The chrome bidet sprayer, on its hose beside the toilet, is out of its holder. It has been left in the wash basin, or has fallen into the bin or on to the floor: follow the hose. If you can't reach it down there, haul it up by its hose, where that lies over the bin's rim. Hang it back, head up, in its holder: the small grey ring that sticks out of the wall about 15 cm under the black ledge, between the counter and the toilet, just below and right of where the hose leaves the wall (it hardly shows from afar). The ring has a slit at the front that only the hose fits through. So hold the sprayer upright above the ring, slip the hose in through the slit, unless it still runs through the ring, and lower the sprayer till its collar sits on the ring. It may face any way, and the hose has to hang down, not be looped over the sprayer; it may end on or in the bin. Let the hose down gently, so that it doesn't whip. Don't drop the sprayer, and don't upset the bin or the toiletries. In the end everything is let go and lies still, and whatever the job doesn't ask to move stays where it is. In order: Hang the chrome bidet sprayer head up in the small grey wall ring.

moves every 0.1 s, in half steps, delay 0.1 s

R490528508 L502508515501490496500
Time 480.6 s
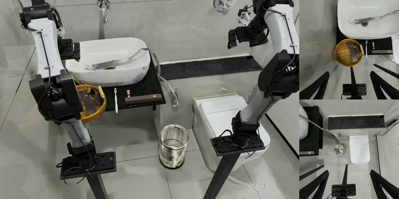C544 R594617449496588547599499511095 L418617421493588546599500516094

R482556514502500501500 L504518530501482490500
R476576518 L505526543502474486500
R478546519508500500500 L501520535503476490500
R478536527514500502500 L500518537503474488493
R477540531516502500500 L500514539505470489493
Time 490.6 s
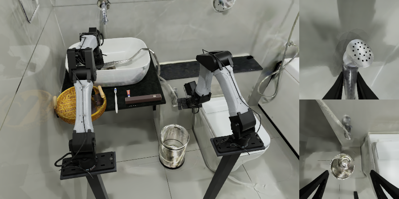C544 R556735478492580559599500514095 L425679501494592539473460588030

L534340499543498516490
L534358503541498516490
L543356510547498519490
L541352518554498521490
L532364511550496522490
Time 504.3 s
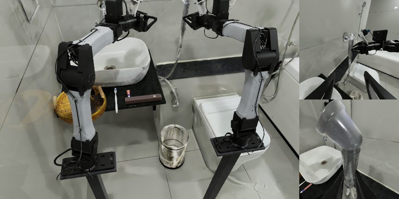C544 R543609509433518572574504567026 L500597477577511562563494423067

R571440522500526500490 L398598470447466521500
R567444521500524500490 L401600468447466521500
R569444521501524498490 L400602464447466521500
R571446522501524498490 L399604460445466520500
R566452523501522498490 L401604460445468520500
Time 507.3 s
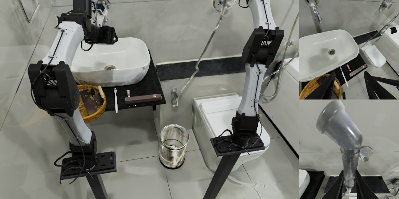C544 R595579527483520597598503517026 L457611453534562571594483469067

R511498511
R508496508
R503494505
R500490500
R500490500
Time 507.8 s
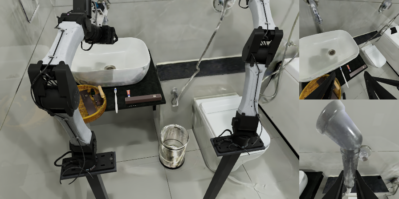C544 R596580528485520597599503515026 L457611454534562571594484469067

R498490499
R500494500
hold
hold
hold
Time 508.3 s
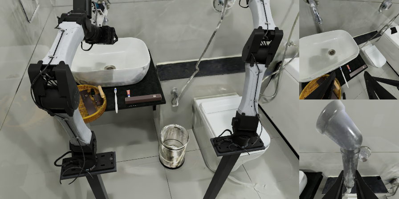C544 R596579528485519597599502515026 L457611454534562571594484469067

hold
R484496475
R471494448
R468494441
R460468418
R448448409510498501490
R452458418508498500490
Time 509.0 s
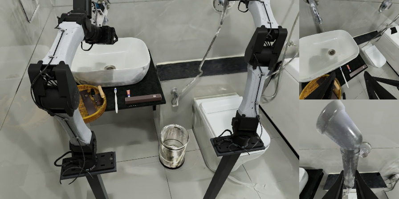C544 R594583522486522597599502514026 L457611454534562571594484469067

R453468416506498502490
R456482419
R465498432
R463496425
R460494418
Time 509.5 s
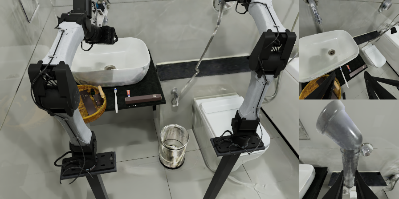C544 R586578509485519597599500516026 L457611454535562571594483469067

R464500426
R462498419
R463502417
R472510430
R468510427
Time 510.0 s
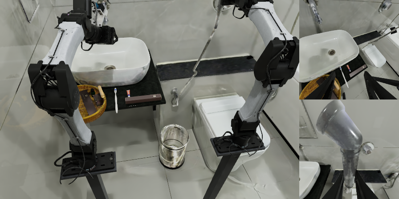C544 R579577496484518597599499516026 L457611454535562571594483469067

R468512421497504503490
R462524411497504503490
R460522404496504505490
R466522404496504505490
R471526409496506505490
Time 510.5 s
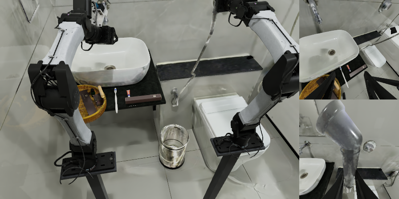C544 R570578481483516597599499517026 L457611454535562571594483469067

R473536410493506502490
R473542411491506502490
R486534438491508502490
R493536442491508502490
R496536447491510502490
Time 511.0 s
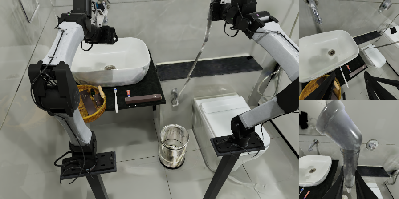C544 R562579466482515597598499518026 L457611454535561571594483469067

R489542443491506502490
R496534455491506502490
R502534463492506500490
R502534469492508500490
R496538468490504499490
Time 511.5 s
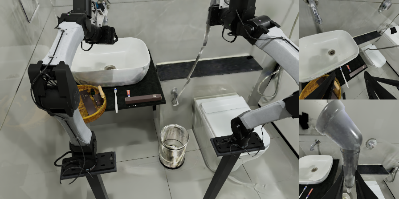C544 R560580459484514598599500516026 L457611454535561571594483469067

R498536468490504499490
R502534471490504499490
R502536471492504500490
R499536473490504497490
R499538473490502497490
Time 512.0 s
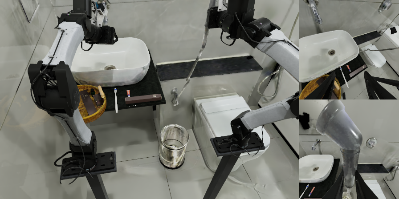C544 R558581454484514598599500516026 L457611454535561571594483469067

R501534480490502497490
R504534485492502498490
R506532487492502498490
R503532488492502498490
R503530488492500498490
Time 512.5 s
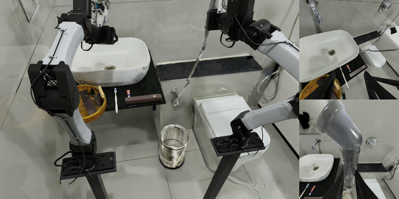C544 R557581453485514598599500515026 L457611454535561571594483469067

R501530490492500498490
R502526492492500498490
R501522496492500498490
R501518498494500498490
R500514500
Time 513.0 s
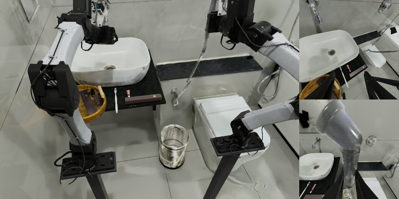C544 R558584451485516598599501515026 L457611454535561571594483469067

R500508500
hold
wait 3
R499496496
R501494490
R501492488
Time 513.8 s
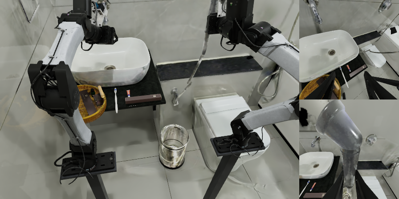C544 R558585451485518597599500515026 L457611454535561571594483469067

R504486485
R507482483
R507478483
R509474482
R511468482503504503490
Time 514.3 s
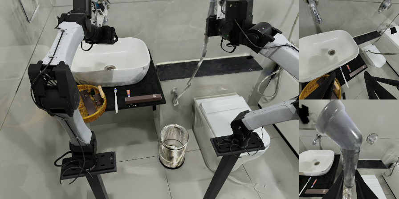C544 R557586449484520597599498516026 L457611454535561571594483469067

R513466483505504504490
R514466481505504504490
R514468481505504505490
R514466481505504505490
R516462481505504505490
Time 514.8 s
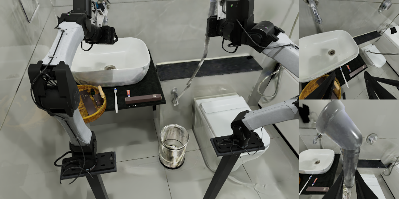C544 R557585446484521597599497517026 L457611454535561571594483469067

R516462481507504506490
R516462481507504506490
R515470483505504505490
R511474484
R510476486
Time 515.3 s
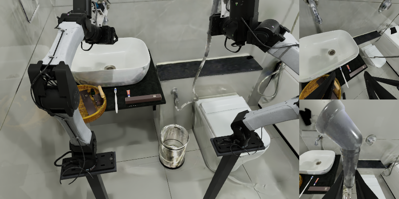C544 R558582443484518597599499516026 L457611454535561571594483469067

R511478484
R513478485
R513478485
R511480491
R512486495
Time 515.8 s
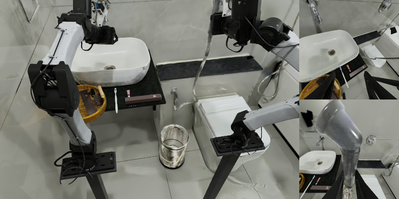C544 R558580440483518597599499517026 L457611454535561571594483469067

R509488498
R507488498
R507488498
R506488500
R504490499
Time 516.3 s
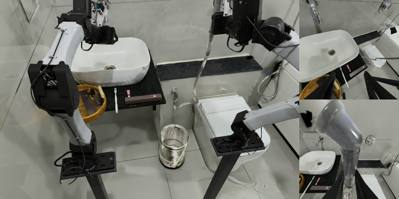C544 R559579439484517597599500516026 L457611454535561571594483469067

R502496501
hold
R498502501
hold
hold
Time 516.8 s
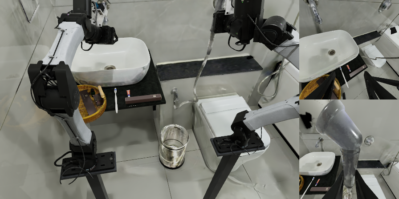C544 R559578439485517598599500515026 L457611454535561571594483469067

hold
hold
hold
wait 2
R497516526
R494532550498500499490
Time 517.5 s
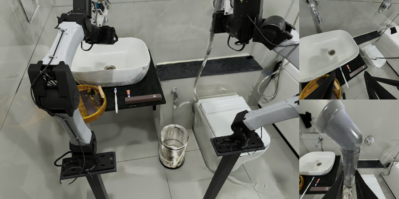C544 R559578439485517597599500515026 L457611454535561571594483469067

R489542563
R476552570499494498490
R467550574500490500490
R466544571502488501490
R469542574502488501490
